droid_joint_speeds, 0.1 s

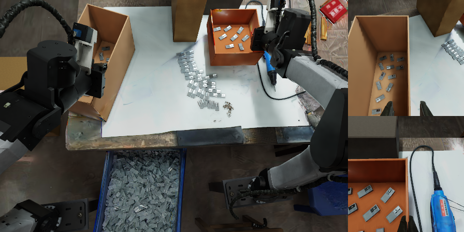R joints -9 102 61 5 -3 -3, 489 -382 117, 80 -8 -59, -8 -100 2, 3. L joints -33 78 63 -24 -8 -6, 354 110 218, 72 -30 -63, -40 -92 -1, 31. Camera 61 -12 727, 27 -9 -96, -12 -99 6

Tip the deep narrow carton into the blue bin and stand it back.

[-0.02, -0.05, 0.01, -0.10, 0.01, 0.01, 1.00, 0.00, 0.00, 0.00, 0.00, 0.00, 0.00, 0.68]
